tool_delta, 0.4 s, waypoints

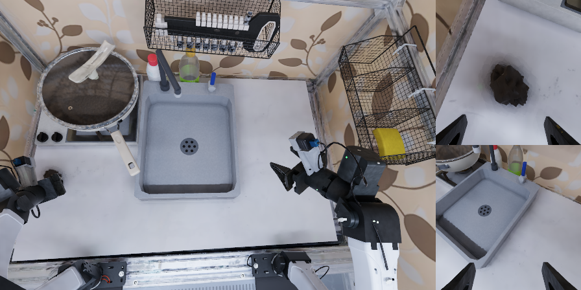R 244 555 164, -48 62 62, 79 1 61, 73. L -463 808 118, -17 89 42, 92 -1 39, 82. Camera 862, 11 94 33, 99 -12 0

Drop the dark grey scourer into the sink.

R500500500500500500501 L513500550504505491501
